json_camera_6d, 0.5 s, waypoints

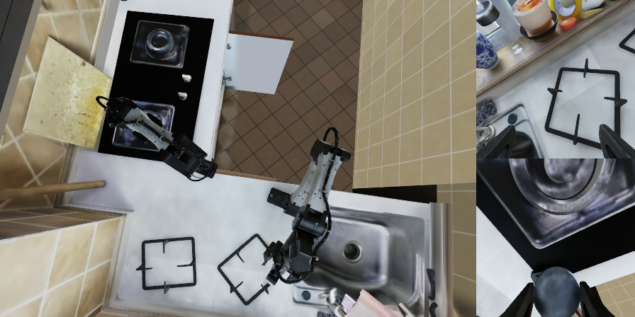R -339 -103 958, 3 16 99, 58 -81 11, 45. L 131 387 797, -34 82 46, -78 -52 35, 83. Camera 1070, 0 -15 -99
{"right": {"position": [-0.339, -0.103, 0.958], "rotation": [-0.817, -0.564, 0.116, 0.575, -0.811, 0.110], "gripper": 0.045}, "left": {"position": [0.131, 0.387, 0.797], "rotation": [-0.526, 0.240, -0.816, -0.779, -0.521, 0.349], "gripper": 0.083}}

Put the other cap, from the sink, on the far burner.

{"right": {"position": [-0.352, -0.204, 0.969], "rotation": [-0.755, -0.655, 0.004, 0.655, -0.755, -0.009], "gripper": 0.000}, "left": {"position": [0.184, 0.379, 0.807], "rotation": [-0.261, 0.648, -0.715, -0.957, -0.270, 0.105], "gripper": 0.084}}
